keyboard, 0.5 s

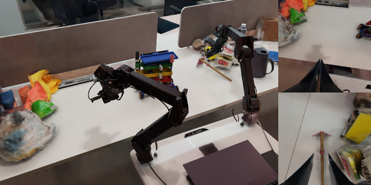R 479 825 1514, -27 91 32, 77 0 64, 36. L -147 704 887, -31 82 48, 84 0 55, 0. Camera 930, 0 60 80, 100 0 0

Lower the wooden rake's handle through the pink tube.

R> a5 f30 w11
